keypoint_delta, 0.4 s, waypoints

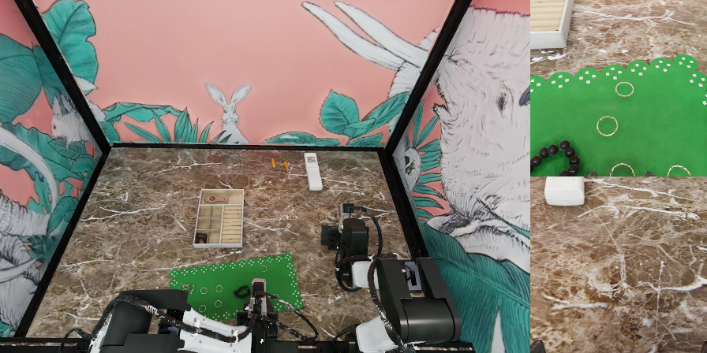R 257 827 464, 11 55 83, 99 -8 -8, 91. L 0 842 251, 7 48 88, 100 -5 -6, 28. Camera 884, 1 78 63, 100 -2 0

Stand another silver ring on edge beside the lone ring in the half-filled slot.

R500500500 L506521507498503501488500500
